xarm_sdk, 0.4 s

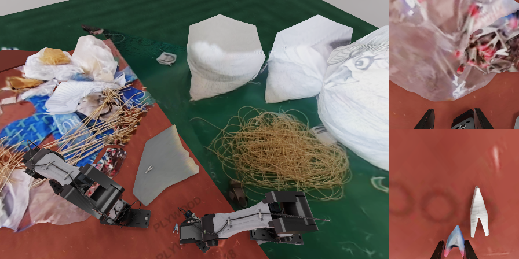R -48 -28 13, 0 0 -100, 76 -65 0, 20. L 83 511 120, 2 5 -100, 74 -67 -2, 43. Camera -147 28 940, 56 3 -83, 8 -100 2
right.set_servo_cartesian([-48.1, -27.5, 13.0, 180.0, 0.2, 49.8])
right.set_gripper_position(187)
left.set_servo_cartesian([82.5, 511.0, 120.0, -178.7, -2.8, 47.5])
left.set_gripper_position(397)

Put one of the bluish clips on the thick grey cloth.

right.set_servo_cartesian([-31.7, -17.6, 64.0, 179.6, 0.1, 49.3])
right.set_gripper_position(0)
left.set_servo_cartesian([82.6, 510.9, 120.1, -178.7, -2.8, 47.5])
left.set_gripper_position(409)
